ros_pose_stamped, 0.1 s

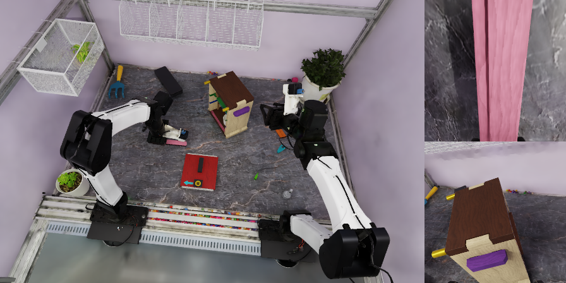R 348 -191 278, 80 51 -31, 43 -85 -29, 50. L 303 202 53, 6 -3 -100, -100 2 -7, 21. Camera -160 -30 888, 50 3 -87, 10 -100 2
right_pose: {position: {x: 0.3485, y: -0.1905, z: 0.2779}, orientation: {x: -0.804, y: -0.103, z: -0.530, w: 0.249}}
right_gripper: {position: 0.0498}
left_pose: {position: {x: 0.3029, y: 0.2024, z: 0.0530}, orientation: {x: -0.699, y: 0.715, z: -0.033, w: 0.013}}
left_gripper: {position: 0.0206}

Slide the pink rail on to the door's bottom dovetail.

right_pose: {position: {x: 0.3485, y: -0.1905, z: 0.2780}, orientation: {x: -0.804, y: -0.102, z: -0.530, w: 0.250}}
right_gripper: {position: 0.0504}
left_pose: {position: {x: 0.2924, y: 0.2102, z: 0.0320}, orientation: {x: -0.703, y: 0.711, z: -0.008, w: 0.013}}
left_gripper: {position: 0.0000}
